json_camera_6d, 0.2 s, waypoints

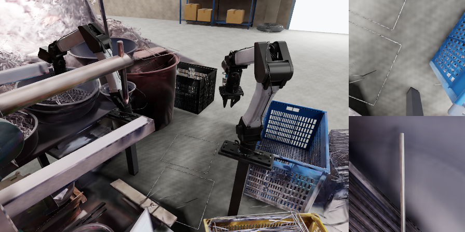R -628 -170 1240, -22 64 74, 80 -32 51, 37. L 259 -53 1056, -1 74 67, 100 -1 3, 31. Camera 1013, 0 -85 -52
{"right": {"position": [-0.628, -0.170, 1.240], "rotation": [-0.561, -0.704, 0.435, 0.797, -0.317, 0.514], "gripper": 0.037}, "left": {"position": [0.259, -0.053, 1.056], "rotation": [-0.033, -0.671, 0.740, 0.999, -0.015, 0.031], "gripper": 0.031}}

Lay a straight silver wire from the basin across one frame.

{"right": {"position": [-0.628, -0.164, 1.243], "rotation": [-0.566, -0.695, 0.443, 0.796, -0.320, 0.514], "gripper": 0.032}, "left": {"position": [0.259, -0.053, 1.056], "rotation": [-0.033, -0.670, 0.741, 0.999, -0.015, 0.031], "gripper": 0.031}}
